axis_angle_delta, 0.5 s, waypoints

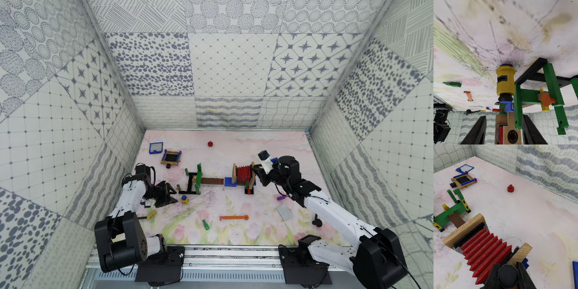R 329 -113 197, 64 58 -50, 67 -74 0, 17. L 226 268 100, 16 -55 -82, 96 28 0, 40. Camera -95 65 906, 62 1 -78, 1 -100 0

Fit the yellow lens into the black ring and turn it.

right position: 0.0 0.0 0.0; gripper: 0.0
left position: 0.1 0.0 -0.3; rotation: -0.88 -0.32 0.34 2.6; gripper: 3.9
